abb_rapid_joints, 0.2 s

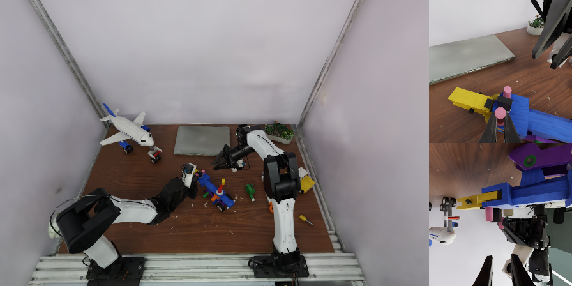R joints 13 126 104 -74 -62 85, 363 -67 146, -25 84 -49, -96 -27 2, 21. L joints -48 96 33 41 -17 -8, 328 21 108, 82 -46 -34, -48 -88 2, 10. Camera -120 -53 896, 63 -1 -78, -1 -100 1
T_ROB_R: MoveAbsJ [12.8,125.9,103.9,-74.2,-61.6,84.5], vmax, fine, tool0;
T_ROB_R: g_MoveTo 21.1;
T_ROB_L: MoveAbsJ [-47.7,95.7,33.0,40.7,-16.8,-7.7], vmax, fine, tool0;
T_ROB_L: g_MoveTo 10.0;

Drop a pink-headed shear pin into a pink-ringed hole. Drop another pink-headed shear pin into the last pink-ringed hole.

T_ROB_L: MoveAbsJ [-48.0,96.1,33.5,39.1,-17.0,-7.5], vmax, fine, tool0;
T_ROB_L: g_MoveTo 0.0;
